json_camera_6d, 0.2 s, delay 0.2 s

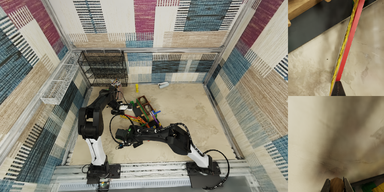R -47 301 863, 10 33 94, -44 -83 34, 19. L -159 132 920, 38 59 71, -6 78 -62, 0. Camera 889, 0 -63 -78
{"right": {"position": [-0.047, 0.301, 0.863], "rotation": [-0.892, 0.448, -0.060, -0.440, -0.831, 0.339], "gripper": 0.019}, "left": {"position": [-0.159, 0.132, 0.920], "rotation": [0.924, -0.188, -0.333, -0.064, 0.782, -0.620], "gripper": 0.000}}

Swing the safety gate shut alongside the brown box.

{"right": {"position": [-0.047, 0.301, 0.863], "rotation": [-0.892, 0.448, -0.061, -0.440, -0.831, 0.340], "gripper": 0.016}, "left": {"position": [-0.171, 0.139, 0.901], "rotation": [0.939, -0.173, -0.299, -0.055, 0.779, -0.625], "gripper": 0.000}}
